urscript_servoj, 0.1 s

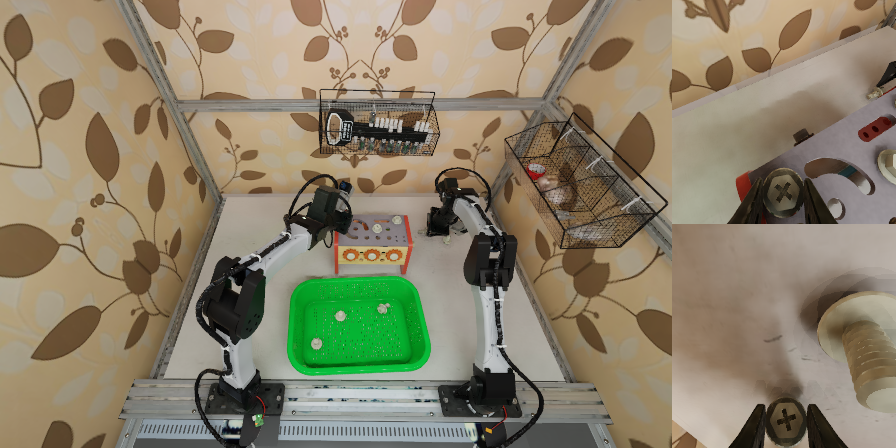R joints 0 147 134 -64 -8 99, 548 -282 25, 22 14 -97, -97 15 -20, 30. L joints -28 108 87 -14 2 1, 485 41 193, 70 -41 -58, -51 -86 0, 30. Camera -112 57 875, 63 2 -77, 1 -100 -1
servoj([-0.0009, 2.5637, 2.3434, -1.1214, -0.1348, 1.7267]) # right
rq_move(173) # right
servoj([-0.4905, 1.8857, 1.5196, -0.2401, 0.0382, 0.0258]) # left
rq_move(174) # left

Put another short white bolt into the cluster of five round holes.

rq_move(255) # right
servoj([-0.4896, 1.8979, 1.4923, -0.1957, 0.0407, 0.0250]) # left
rq_move(255) # left
